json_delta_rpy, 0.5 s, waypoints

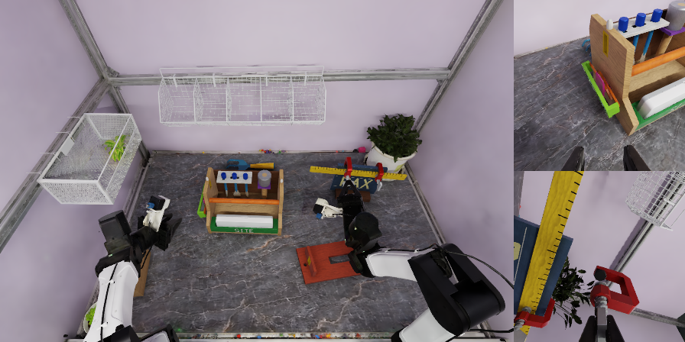R 434 -219 199, 99 -10 9, -4 43 90, 5. L 332 328 167, 78 -42 -47, -48 -88 0, 29. Camera -60 60 872, 64 1 -77, 0 -100 -2

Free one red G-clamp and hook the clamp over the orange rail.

{"right": {"position": {"x": -60.1, "y": 49.8, "z": 10.0}, "rotation": {"roll": 0.3, "pitch": 1.5, "yaw": -0.7}, "grip": 0.00}, "left": {"position": {"x": 0.1, "y": -0.8, "z": -0.8}, "rotation": {"roll": 0.3, "pitch": -0.2, "yaw": 0.4}}}
